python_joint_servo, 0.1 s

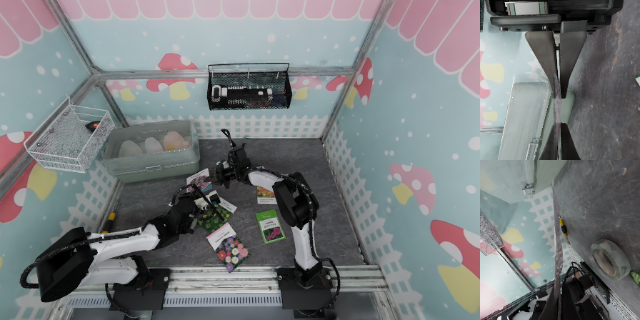R joints 32 118 80 -1 -59 77, 352 81 153, -10 94 -33, -33 -34 -88, 3. L joints -51 72 25 26 -39 54, 300 109 161, 94 -15 -29, -33 -33 -88, 4. Camera -119 -58 889, 62 -1 -78, -1 -100 0
right.servo_j([0.558, 2.064, 1.400, -0.010, -1.026, 1.336])
right.gripper.move(0.003)
left.servo_j([-0.899, 1.262, 0.445, 0.449, -0.688, 0.951])
left.gripper.move(0.004)

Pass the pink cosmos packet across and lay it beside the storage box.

right.servo_j([0.564, 2.060, 1.400, -0.019, -1.009, 1.343])
right.gripper.move(0.000)
left.servo_j([-0.913, 1.243, 0.441, 0.441, -0.667, 0.955])
left.gripper.move(0.024)
